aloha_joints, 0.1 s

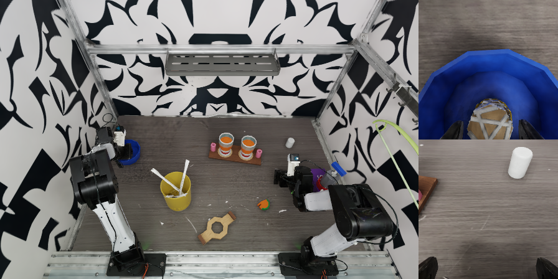R joints 2 90 20 38 4 0, 364 -303 42, 85 -5 -52, -3 -100 5, 91. L joints 20 115 74 -13 13 17, 468 444 42, 58 -1 -81, 0 -100 1, 50. Camera -151 59 883, 64 -1 -77, -1 -100 1
[0.343, 2.000, 1.288, -0.229, 0.229, 0.299, 0.55, 0.033, 1.576, 0.345, 0.665, 0.076, -0.001, 1.00]

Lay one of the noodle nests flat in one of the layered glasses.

[0.340, 2.003, 1.285, -0.220, 0.218, 0.289, 0.55, 0.033, 1.576, 0.345, 0.665, 0.076, -0.001, 1.00]
